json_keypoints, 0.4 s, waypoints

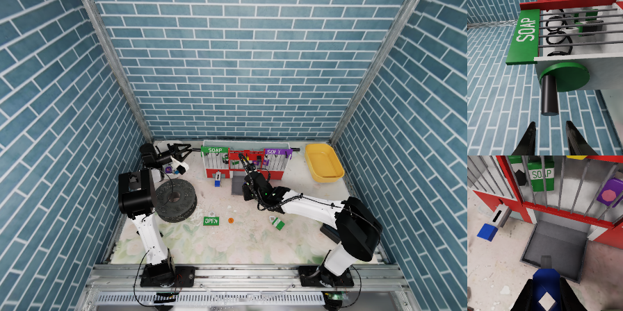R 340 -12 126, 69 28 -67, 32 -95 -7, 27. L 497 264 201, 47 -88 1, 4 1 -100, 32. Camera -126 60 893, 64 -1 -77, 0 -100 1
{"right": {"points": [257.1, -45.8, 206.1, 332.4, 10.2, 127.8, 347.5, -34.5, 124.5]}, "left": {"points": [440.9, 369.5, 199.4, 498.4, 263.8, 175.0, 496.3, 263.5, 227.1]}}

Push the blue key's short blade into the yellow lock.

{"right": {"points": [261.0, -67.2, 212.6, 338.5, -2.4, 147.0, 343.5, -19.9, 138.7]}, "left": {"points": [440.8, 369.5, 199.8, 498.3, 263.8, 175.5, 496.2, 263.4, 227.5]}}
